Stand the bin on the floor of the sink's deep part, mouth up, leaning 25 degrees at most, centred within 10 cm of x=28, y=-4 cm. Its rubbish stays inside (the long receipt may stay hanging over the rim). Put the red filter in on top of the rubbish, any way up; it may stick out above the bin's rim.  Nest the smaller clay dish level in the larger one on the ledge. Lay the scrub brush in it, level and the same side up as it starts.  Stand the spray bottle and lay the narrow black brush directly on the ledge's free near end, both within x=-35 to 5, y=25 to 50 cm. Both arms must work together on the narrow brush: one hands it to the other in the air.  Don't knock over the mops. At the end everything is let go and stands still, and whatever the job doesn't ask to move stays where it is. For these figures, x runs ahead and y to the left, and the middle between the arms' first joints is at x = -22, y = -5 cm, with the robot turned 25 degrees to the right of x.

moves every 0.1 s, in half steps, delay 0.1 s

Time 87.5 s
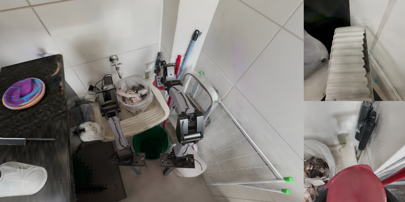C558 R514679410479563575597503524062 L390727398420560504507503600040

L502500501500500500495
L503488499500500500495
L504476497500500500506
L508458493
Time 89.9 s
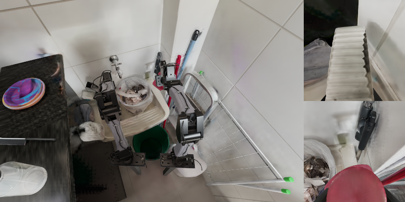C558 R514679410479563575597503524062 L392714394420560504506502600040

L500506500
L500506500
R475504505500496500490 L505490489501502498500
R453506510500494500490 L511476479501506494500
R428510515500490500490 L511456470503512490500
R410504520502490501490 L510438462503518486500
R424490523505494503490 L508440466500520487500
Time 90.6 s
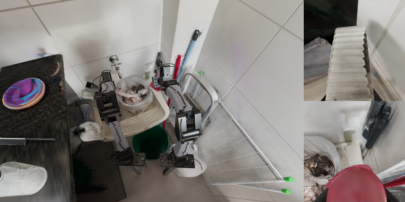C558 R507683410476566571596504529062 L394711393423563508510500600040

R432482524507498504490 L508438466497524487500
R437484524508498502490 L511444461492528489500
R429488525508498502490 L517440457489534490500
R448490519506500501490 L512456466490526493500
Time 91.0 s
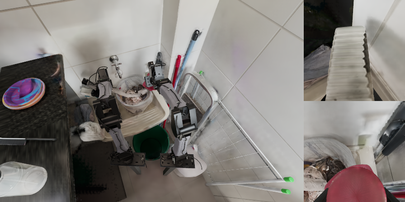C558 R494684412472565570594504534062 L396698391427566518521496598040

R448490519505500503490 L513452469491528496500
R446490522505502503490 L517450470490530497500
R432490524507500504490 L521438468491534500500
R445492517505500503490 L516448472493526501500
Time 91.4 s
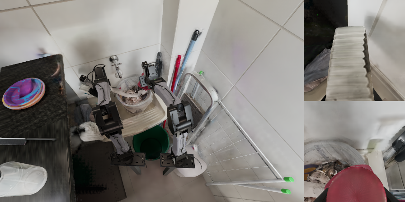C558 R483685415469565570593504538062 L399687388432568528535497593040

R447496516505500503490 L515442474495528502500
R450498520506502501490 L517442475495530502500
R439500523508502502490 L519428476496534503500
R449498517506502501490 L513430482500528504500
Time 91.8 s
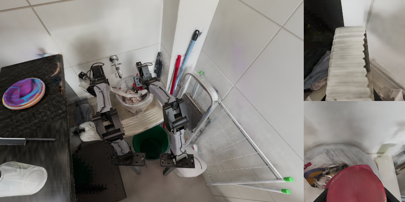C558 R476688416467564569592504540062 L402680385435568534546499589040

R462504514505502503490 L512418484505528507500
R475508514505504503490 L514416485505530507500
R478514518507504504490 L519410480505534507500
R479510514506504501490 L513422487508526506500
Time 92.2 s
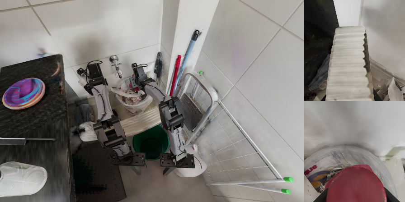C558 R469691417466564569591504542062 L406668382440566544558499581040

R482524509506504501490 L516418486510528507500
R487538507 L517420484509530509500
R490554506 L519410480509532509500
R494554504 L514422485510526507500
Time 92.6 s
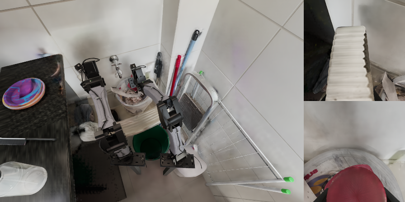C558 R467695418465561571591504542062 L408657380444564553568498574040

R495552502 L516416486512526508500
R495540502 L518416482511528510500
R494538504 L519408480513530511500
R495534502 L515422483513526511500
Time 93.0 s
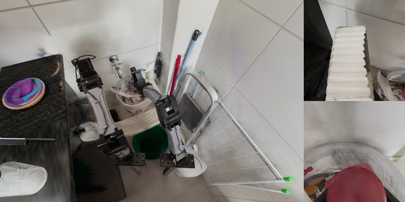C558 R466701418465562571591504542062 L410645377448560561575498566040

R496536500 L516418481514524512500
R496534498 L515416479514522512500
R496534498 L512404475516522512500
R496530498 L510422480517518511500
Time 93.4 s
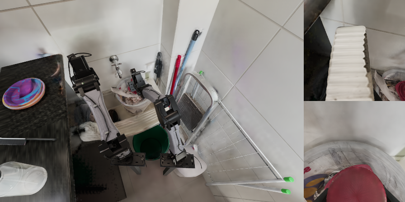C558 R466704419465561571591504542062 L411635374450555567579498561040

R499526497 L507424477517516511500
R499520497 L504426475515512510500
R501516498 L498408468518510513500
R500516496 L499426479514510512500
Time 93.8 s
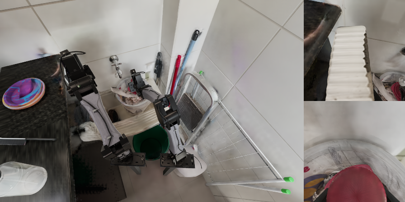C558 R465705419465561571591504542062 L411624369450548572581497558040

R502518496 L486442479511504510500
R500518496 L474452476508496506500
R501514498 L461444467511490505500
R503508499 L470458480509494504500
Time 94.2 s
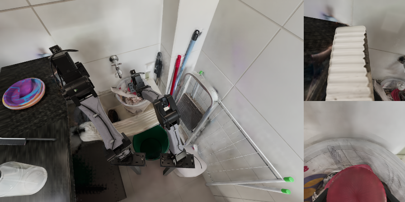C558 R465706418466561571591503541062 L409612362446541574580496561040

R503504499498500499522 L462468477506492505500
R501502498497500501522 L453474472504488504500
R501502498498500499520 L442470469506484505500
L437472464504482509500
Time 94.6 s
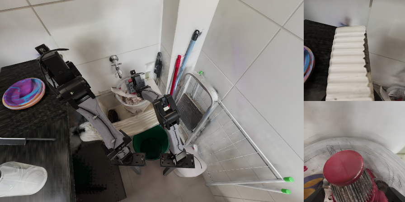C558 R465707419466561572592503540082 L403606355438537569573496568040

L432480462501482507500
L433486464499484506500
R504494491 L427492463498484508500
R508486484 L425500463496486507500
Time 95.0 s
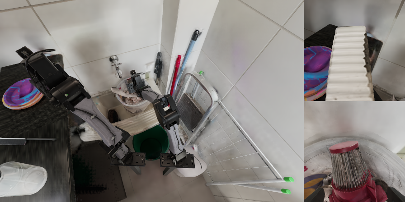C558 R465707419466561572592504540083 L393602346428534560563497578040

R510480480 L427500466496486507500
R514462467 L419504471496488504500
R520436456 L415504473496488504500
R517426462 L431500481497492505500
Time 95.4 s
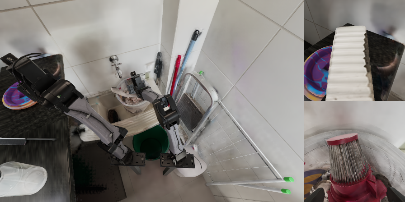C558 R467709416467564570592503540083 L383604337421536550553499585040

R526408457504500504500 L441504488497496505500
R538408450504500504500 L446504496497498505500
R537430452 L453500497498500508500
R543432454 L452498507500502509500
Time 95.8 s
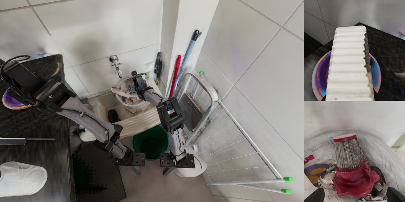C558 R470701410467563570591503540083 L376606333419538544548501588040

R540438460 L455496514502504510500
R544448457 L454494517502504510500
R544448461 L453498519503504508500
R529454472 L456496516503504508500
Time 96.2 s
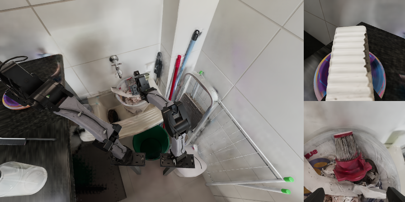C558 R474695405467563571592503539083 L374607333418539543547501588040

R525460472 L462490513502504510500
R521464475 L468484511504504511500
R525464472 L471484510503504513500
R523460476 L472482511503504513500
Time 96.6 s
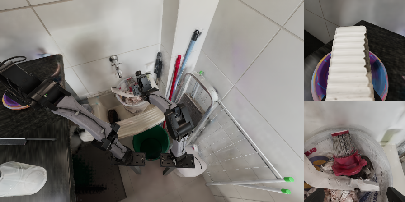C558 R477693403468563571592503538083 L372608334419540543547501588040

R521458475 L473482509503504513500
R520460474502494501500 L475486510504504511500
R520462474502494501500 L479490510503504508500
R516466477502494501500 L485494508
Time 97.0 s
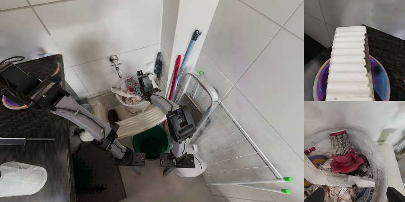C558 R480691402469563571593503537083 L370607334418537544548502588040

R512470481502492501500 L493496505
R509474482502492501500
R506474483502492501500
R506474483502492501500
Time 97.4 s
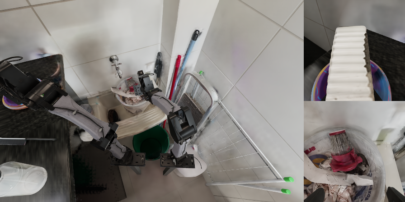C558 R481690401469563571593503537083 L368606335418535545549502587040

R505472485502492501500 L504500497
R504474487502494501500 L504500497
R502484492 L504500497
R500498496 L504500497
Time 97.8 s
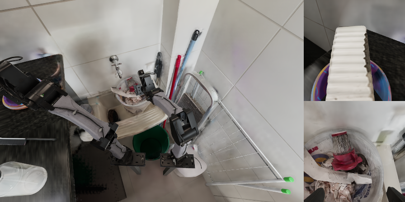C558 R481687399467562571592503540083 L368606335418535545549502587040

R499504497 L504500497
L504500497
L504500497
L503500499
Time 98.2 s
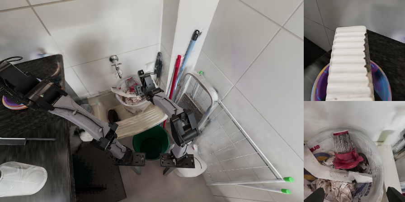C558 R481687399466562571591503541083 L368606335418535545549502587040

L504500500
L502510501499500497500
L498520504
L492524507499500497500
L488516510
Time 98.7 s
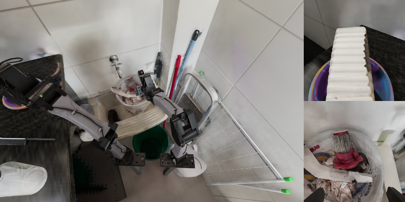C558 R481687399466562571591503541083 L367608336418536545549502587040

L483520512
L478526513
L480526513
L488526512496500494500
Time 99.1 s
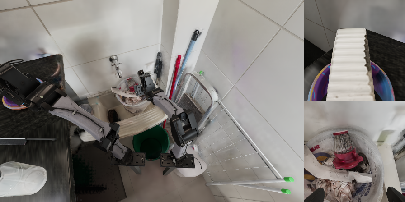C558 R481687399466562571591503541083 L366608336417533546549502587040

L494526508496500491500
L495526506496498491500
L493526505496498491530
L493526505496498491530
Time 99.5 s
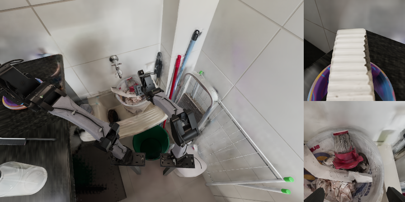C558 R481687399466562571591503541083 L365608337417533546549502587046

L492526503496498491517
L494522504497498492500
L496514503
L501504503
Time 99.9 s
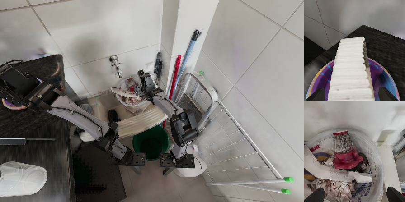C558 R481687399466562571591503541083 L364612337418537544548502588069

L513494496
L523488489
L539478479
L555468471
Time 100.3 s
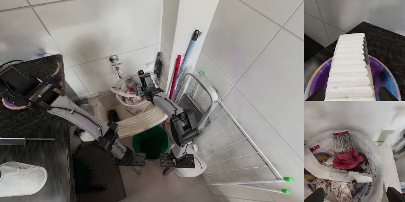C558 R481687399466562571591503541083 L365613337419539544548502588069

L566456466504500506500
L574444463504500509500
L573440465505502512500
L562446470505502512500
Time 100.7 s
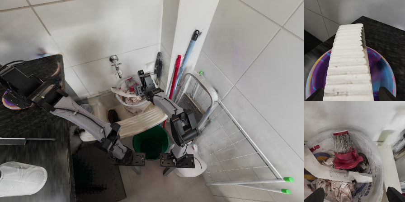C558 R481687399466562571591503541083 L370612334420541543548502588069

L552458472504502509500
L544462475504502506500
L541462476503502508500
L539462479504502509500
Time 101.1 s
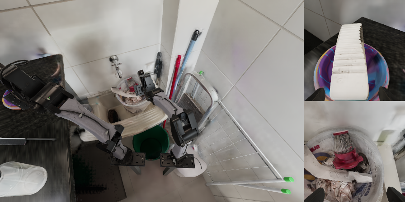C558 R481687399466562571591503541083 L375609331419540543548502588069

L536470482504504506500
L538470481504504506500
L538466481504504509500
L534468486504504509500
